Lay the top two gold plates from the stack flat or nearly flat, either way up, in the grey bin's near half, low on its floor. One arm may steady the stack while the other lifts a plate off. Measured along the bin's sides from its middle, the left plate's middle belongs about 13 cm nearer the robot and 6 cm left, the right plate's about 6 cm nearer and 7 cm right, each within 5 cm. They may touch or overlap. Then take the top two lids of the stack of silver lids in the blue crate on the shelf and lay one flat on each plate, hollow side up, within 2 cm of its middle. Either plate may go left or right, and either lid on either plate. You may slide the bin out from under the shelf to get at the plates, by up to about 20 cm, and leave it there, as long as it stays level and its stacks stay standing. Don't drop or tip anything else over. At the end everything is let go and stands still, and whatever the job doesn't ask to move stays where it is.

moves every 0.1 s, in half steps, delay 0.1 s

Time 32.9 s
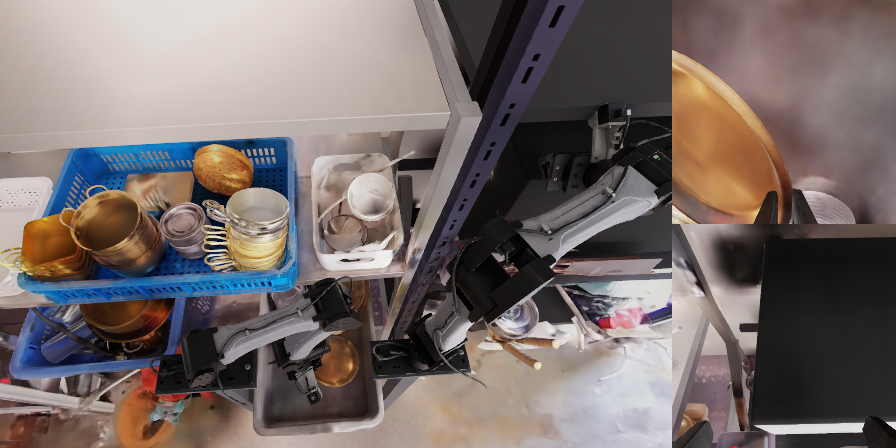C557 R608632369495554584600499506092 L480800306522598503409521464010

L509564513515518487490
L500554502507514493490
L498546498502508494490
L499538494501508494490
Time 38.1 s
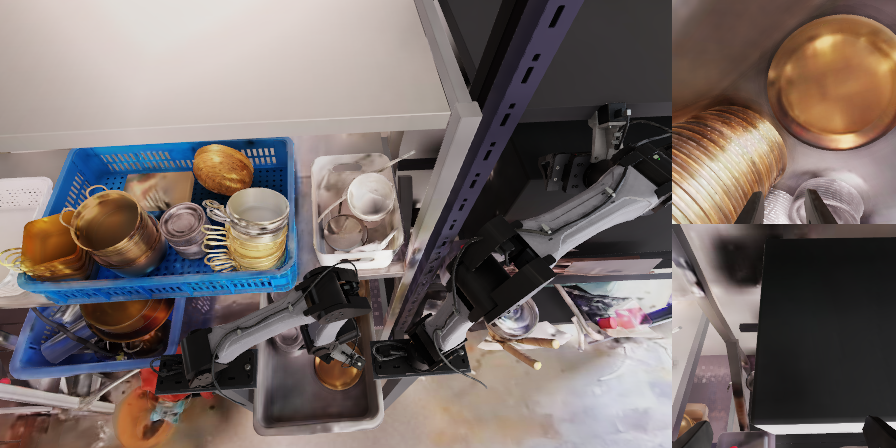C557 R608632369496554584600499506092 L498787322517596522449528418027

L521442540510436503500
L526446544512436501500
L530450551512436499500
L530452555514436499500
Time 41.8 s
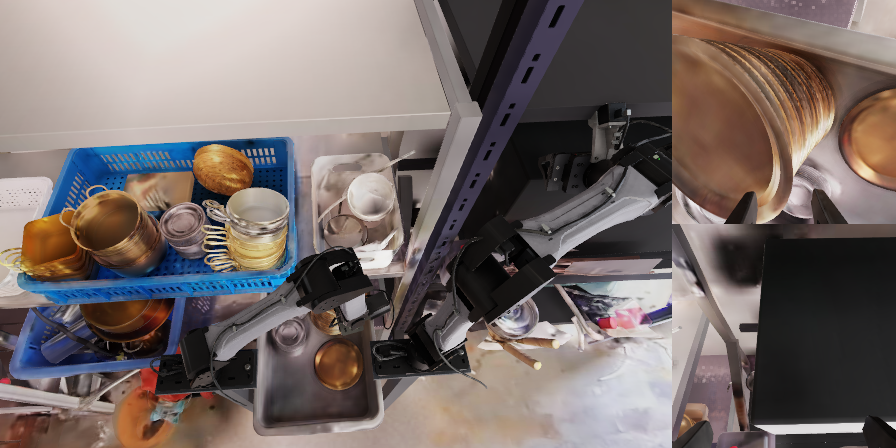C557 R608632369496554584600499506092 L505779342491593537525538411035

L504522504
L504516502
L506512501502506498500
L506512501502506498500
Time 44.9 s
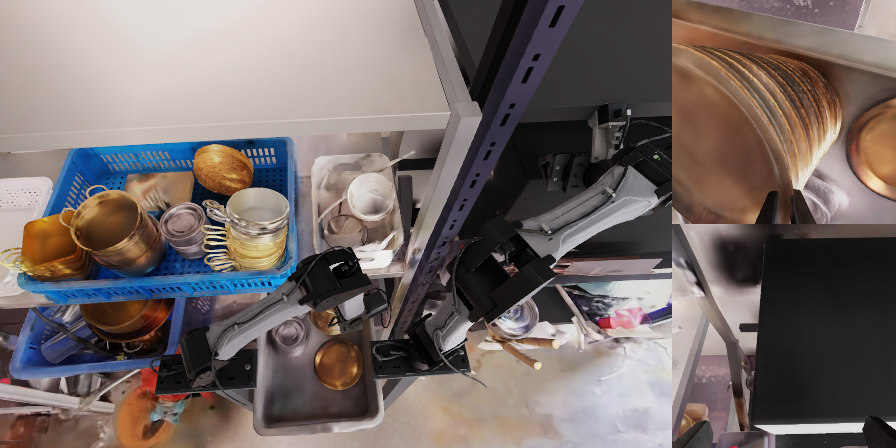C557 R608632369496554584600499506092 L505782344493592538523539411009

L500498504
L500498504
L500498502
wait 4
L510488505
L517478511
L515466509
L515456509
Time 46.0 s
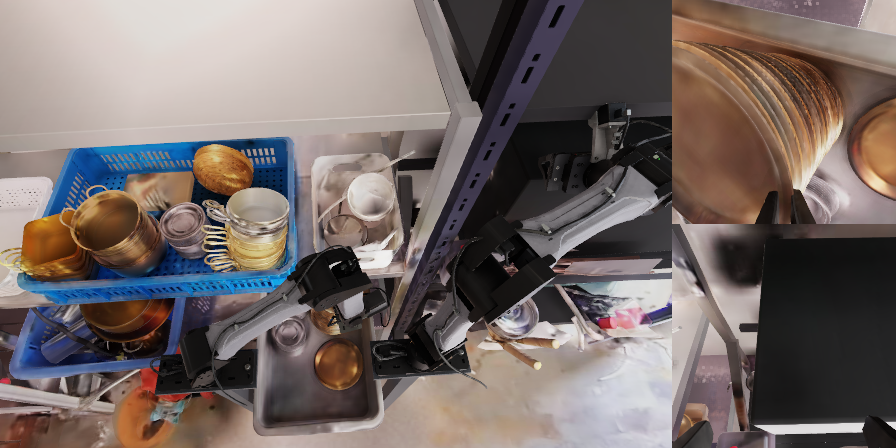C557 R608632369496554584600499506092 L504782345493592538524538411009

L514448501
L514442497
L521448494504500494492
L527456492505500492492
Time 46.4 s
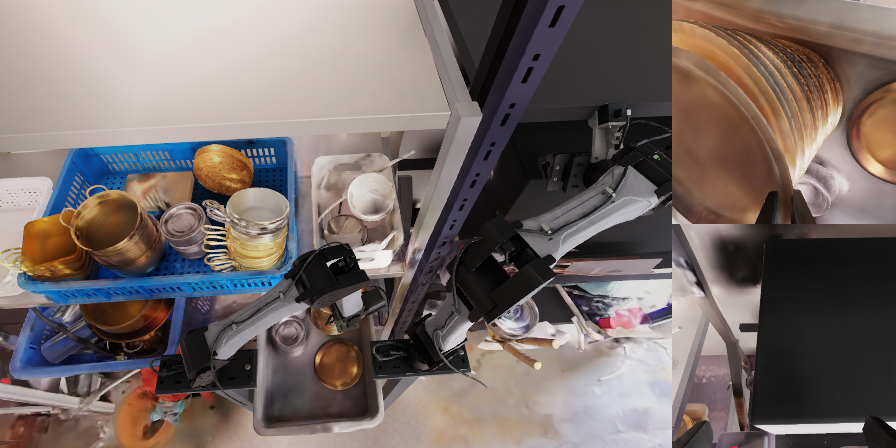C557 R608632369496554584600499506092 L501779344490593536523537410009

L529462490505500492492
L529464488505498492492
L535464489507498491492
L535462491507498491492
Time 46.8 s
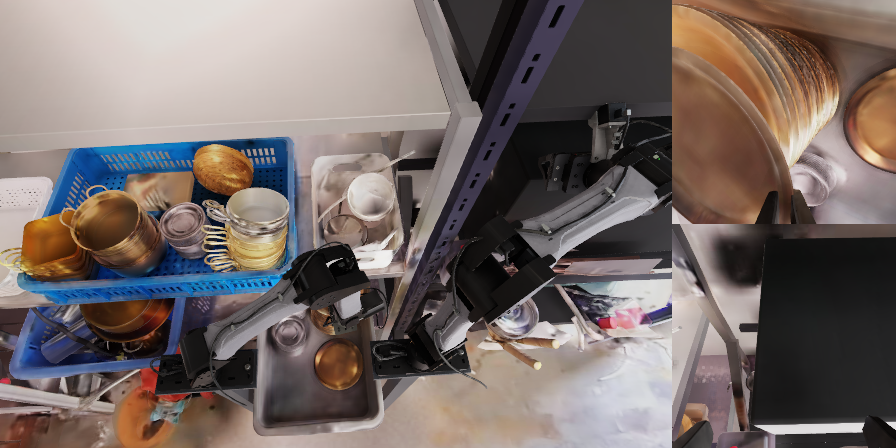C557 R608632369496554584600499506092 L500778341490593535522537410009

L535464495507496491492
L534466501507496491492
L534468507507496491492
L531468509507496491492
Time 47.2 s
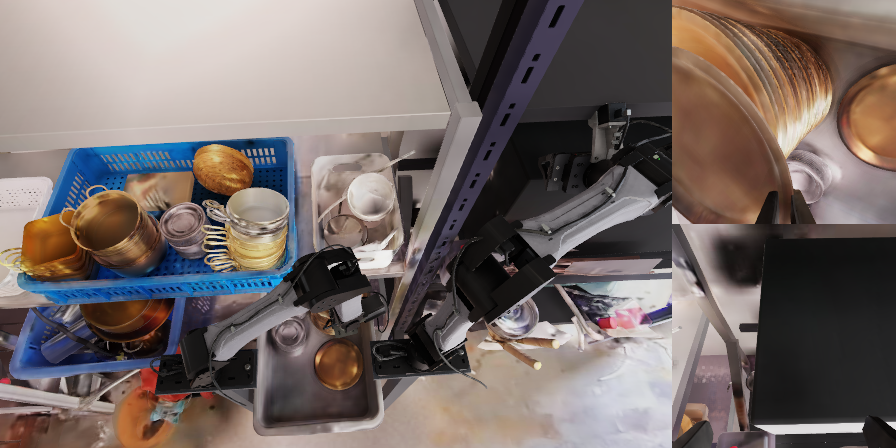C557 R608632369496554584600499506092 L500777339490593535522537410009

L531468509507496491492
L533468509507496491492
L531472509507498491492
L520482506504500494492
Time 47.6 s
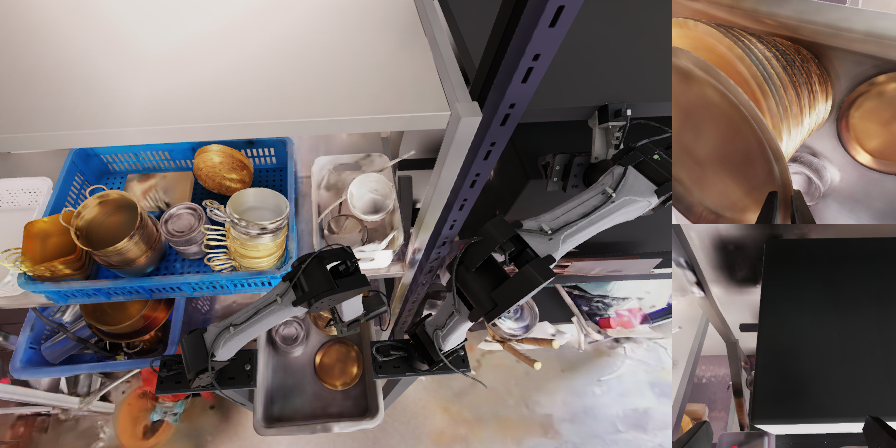C557 R608632369496554584600499506092 L503775340492593536524537410009

L506494502
hold
L496502502
L496502502
L496502502
L496502502
hold
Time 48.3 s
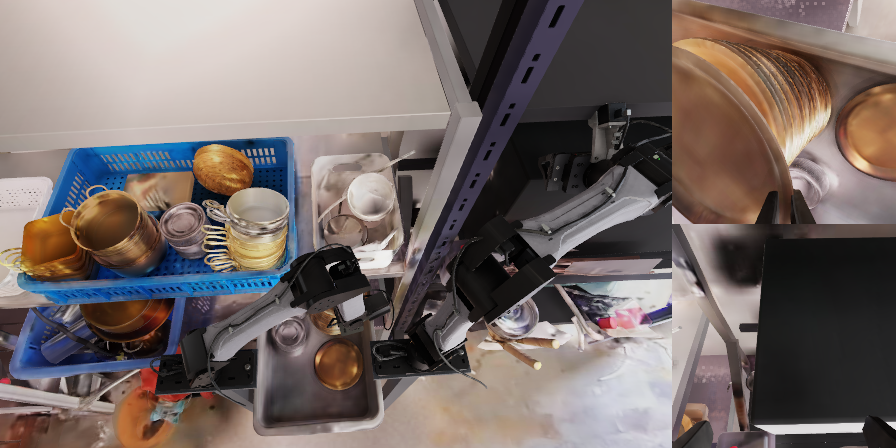C557 R608632369496554584600499506092 L505773340494593537525538411009

hold
hold
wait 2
L483488491502484496492
L466476479502468494492
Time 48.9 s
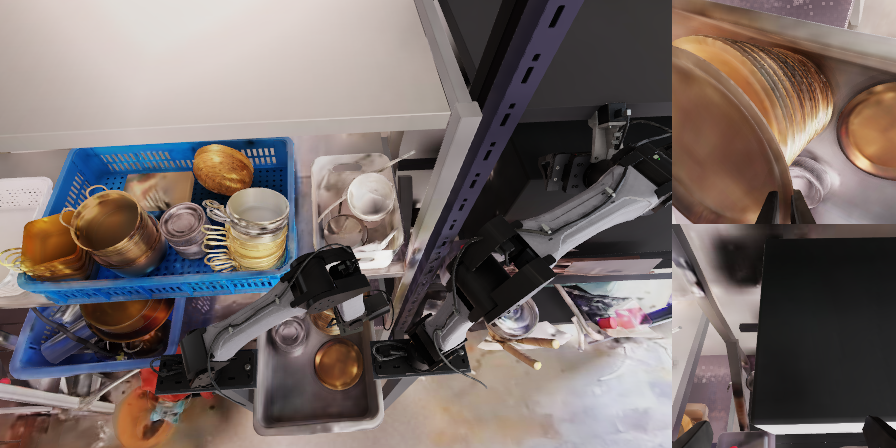C557 R608632369496554584600499506092 L504773340493592538525538411009

L456468470505454490492
L466460471505446484492
L472462472505442482492
L468468469505440484492
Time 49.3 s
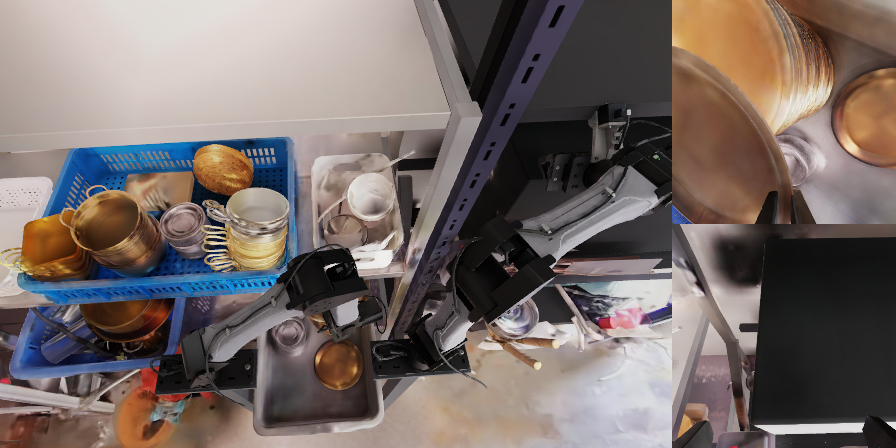C557 R608632369496554584600499506092 L496770335489592537542538418009

L465478467503440486492
L463484463501440488492
L463488461501440490492
L467492461499438490492
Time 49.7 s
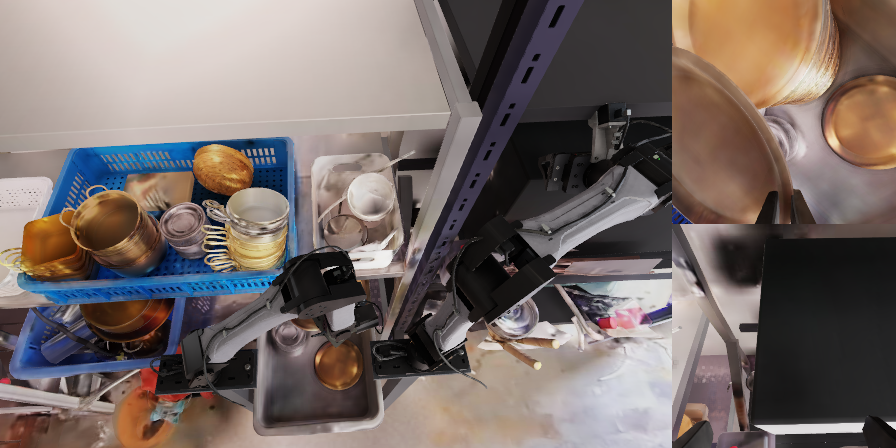C557 R608632369496554584600499506092 L492767330486592536566536434009

L471496459497438490492
L471498457493438487492
L474504454489438489492
L476506452487440489492
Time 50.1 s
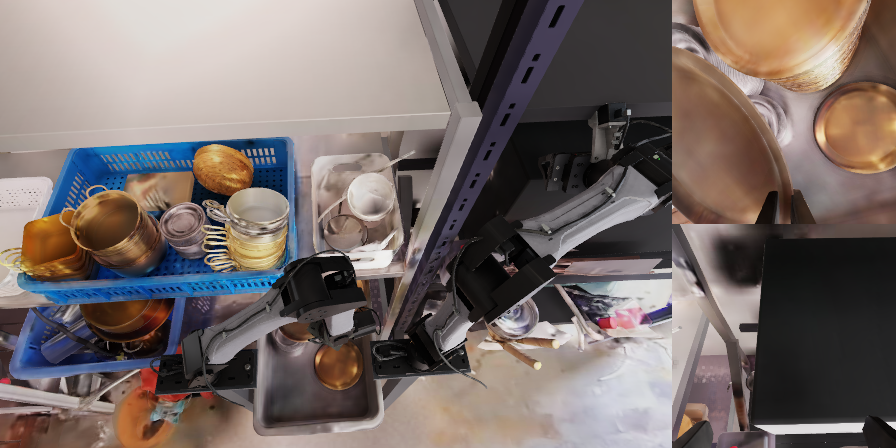C557 R608632369496554584600499506092 L489767326482593533584532455009

L482512450485440489492
L480516448483440491492
L478522446481440492492
L477528444478440494492
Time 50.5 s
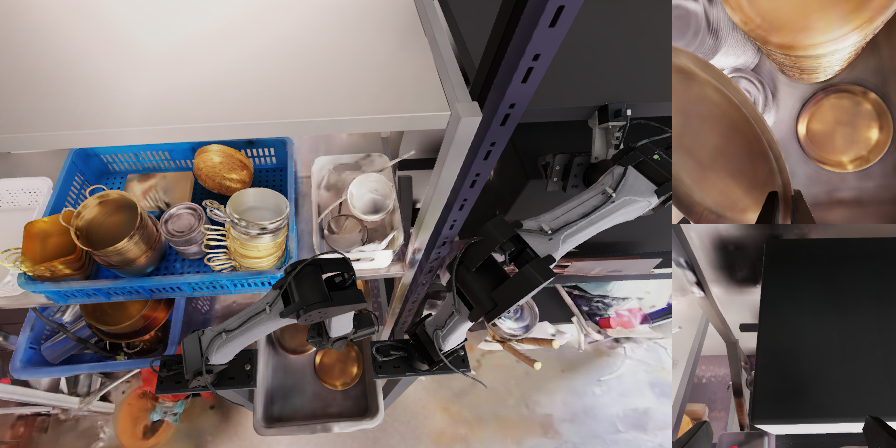C557 R608632369496554584600499506092 L489768322484595526595522480009

L477536444476440498492
L475544442474440500492
L475554442472440504492
L473560442469440507492
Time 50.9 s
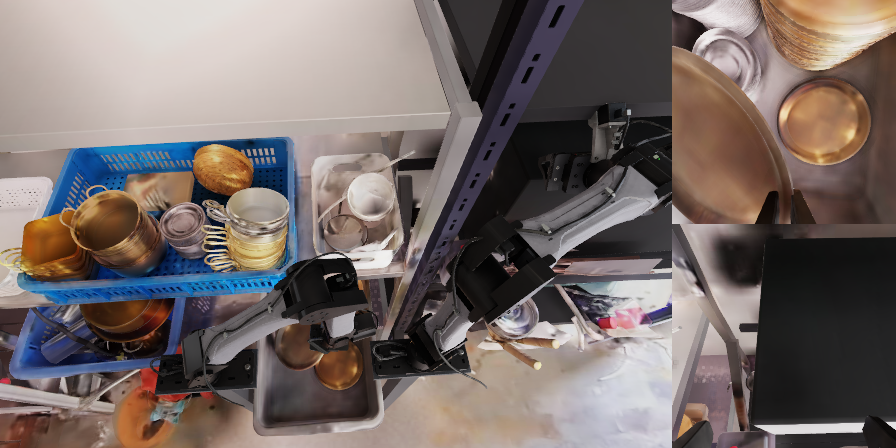C557 R608632369496554584600499506092 L491771318486598517599514505009

L473566444471440512492
L470568445471440514492
L463574445470440520492
L457580444468438523492
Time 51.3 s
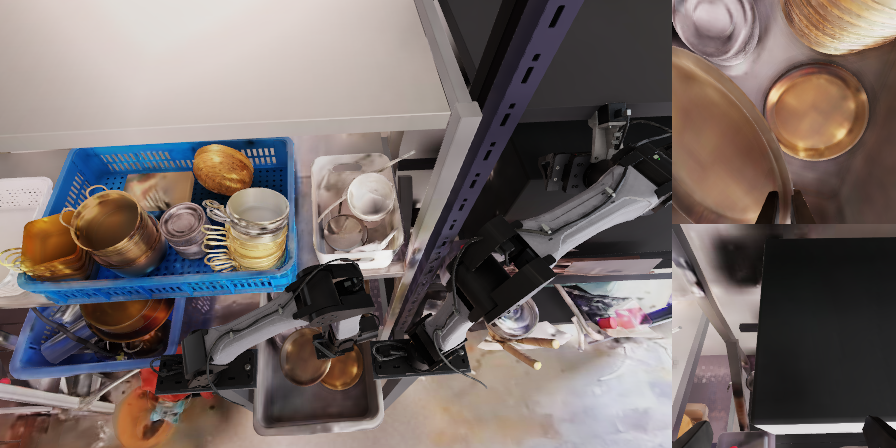C557 R608632369496554584600499506092 L493779314486599506595512529009

L448590447470440528492
L442594449469440530492
L438572451474454528492
L432570450473458530492
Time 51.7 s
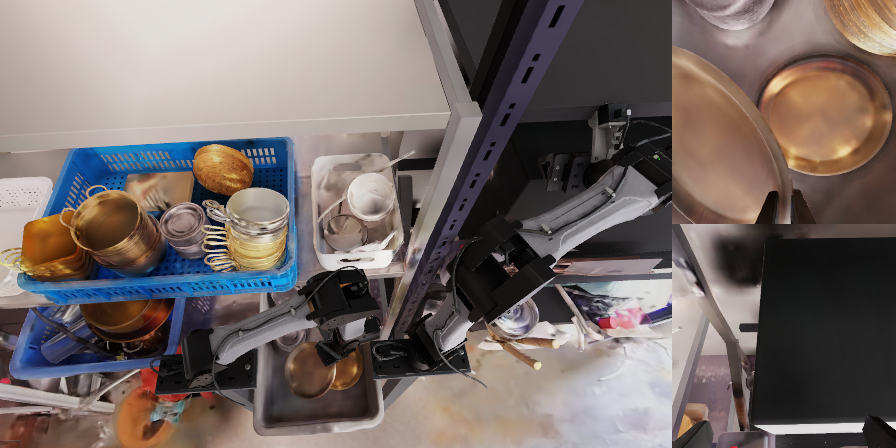C557 R608632369496554584600499506092 L494793312482598495584518551009

L428570450473462532492
L430578452473464530492
L426562452475468530492
L426548452476478528492
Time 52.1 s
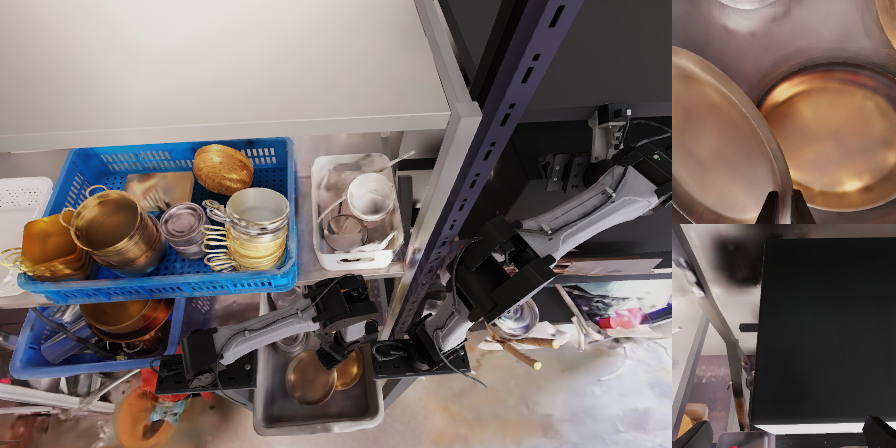C557 R608632369496554584600499506092 L493804311479597489575523562009

L436540454478484524492
L443540459478488520492
L441536459480490520492
L437524459480490520492
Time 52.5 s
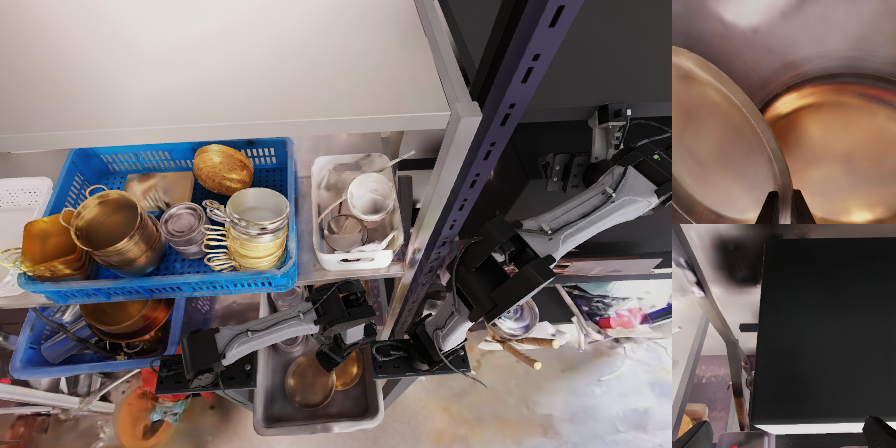C557 R608632369496554584600499506092 L492811310478597487572525565009

L435520456478490520492
L435520458478492520492
L439524459480492520492
L437524459480492520492
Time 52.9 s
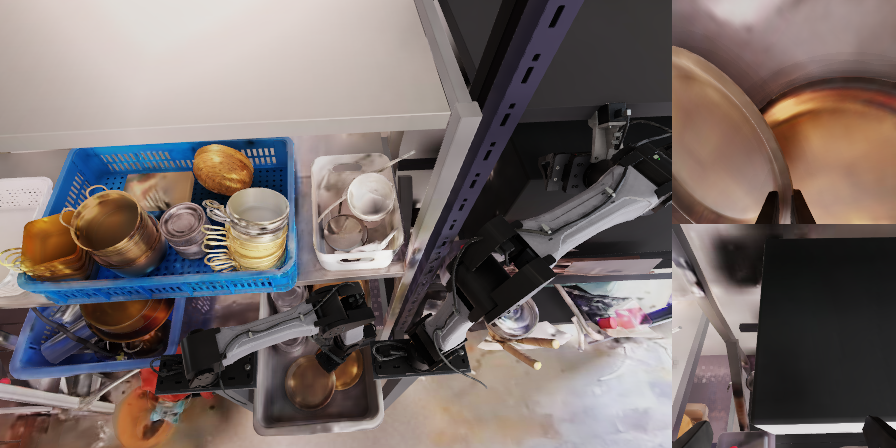C557 R608632369496554584600499506092 L492814310477597487571526565009

L435524458480492520492
L435518458480492520492
L435512458480492520492
L439510459480492518492
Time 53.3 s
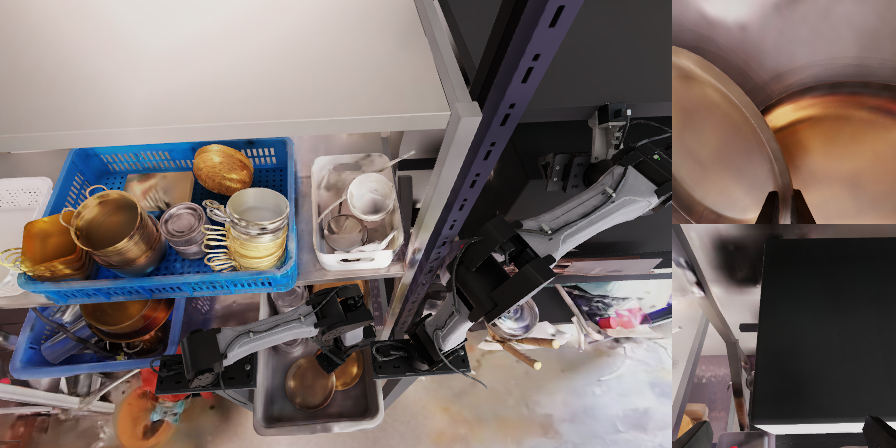C557 R608632369496554584600499506092 L492816310477596486571527565009

L441510461480492518492
L441510461480492518492
L439508461480492518492
L443506463483494517492
L458500472487496513492
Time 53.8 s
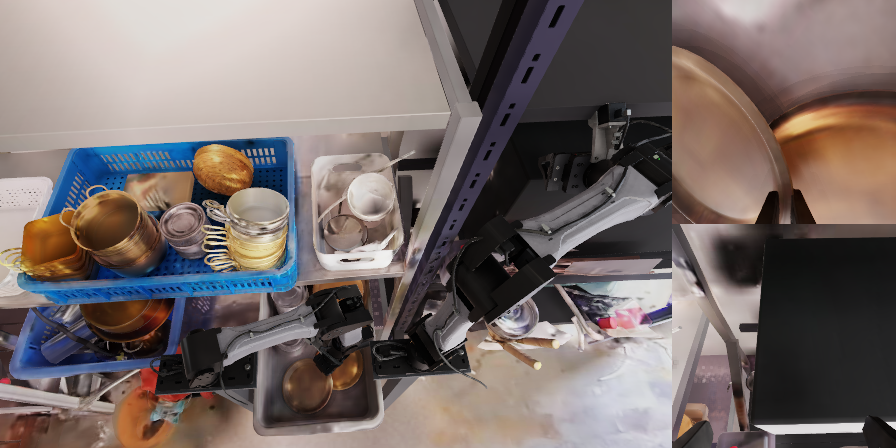C557 R608632369496554584600499506092 L488817308474595482569531565009

L475496482491498509492
L489496491496498506492
L494496498
hold
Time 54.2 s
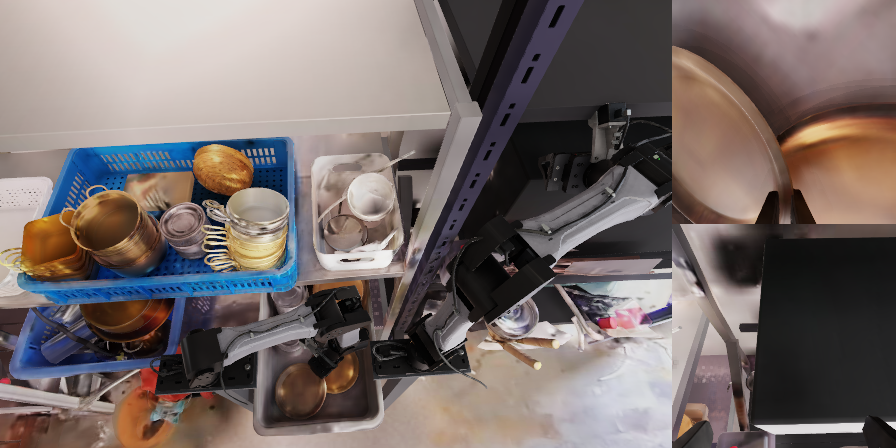C557 R608632369496554584600499506092 L484817305470593477566538565009

hold
L504500502
L504500502
L504500502
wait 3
L502500502502500498520
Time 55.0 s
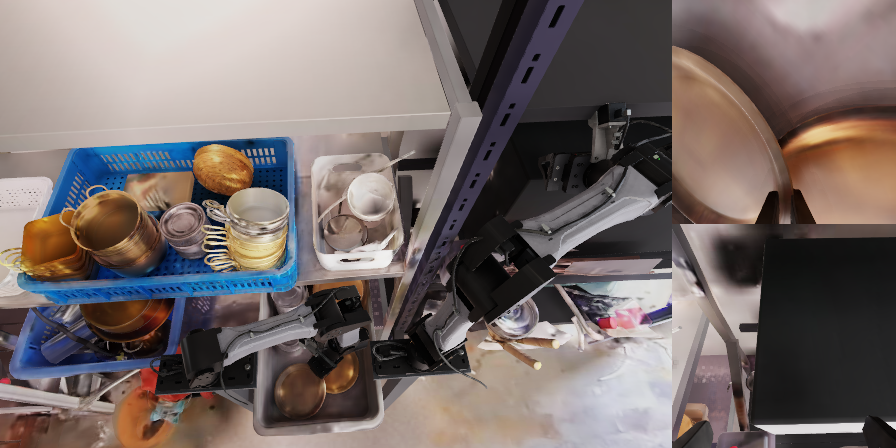C557 R608632369496554584600499506092 L484817305469592477566538565009

L502500502502500498520
L502500502502500498516
hold
L504500502
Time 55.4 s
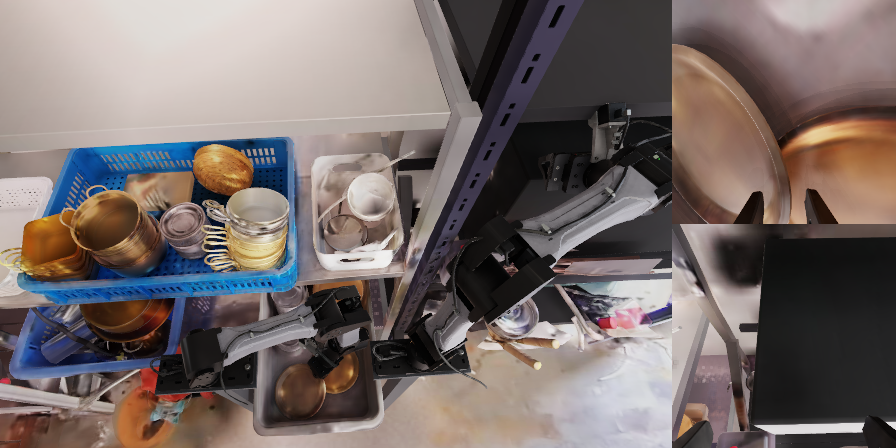C557 R608632369496554584600499506092 L484817305469592477566538565027

L506500502
L510488505
L513478507
L523458512
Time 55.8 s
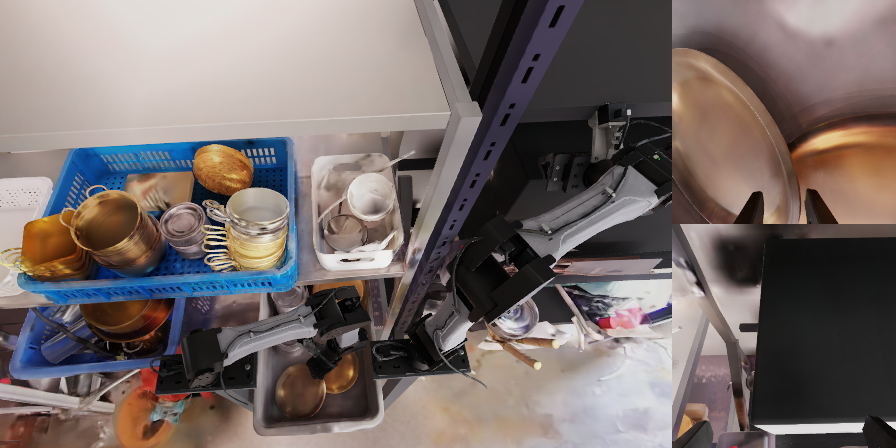C557 R608632369496554584600499506092 L481817304468591476565540565027

L543440520503502492500
L554426527503502490500
L554424527503502490500
L540444521503502492500
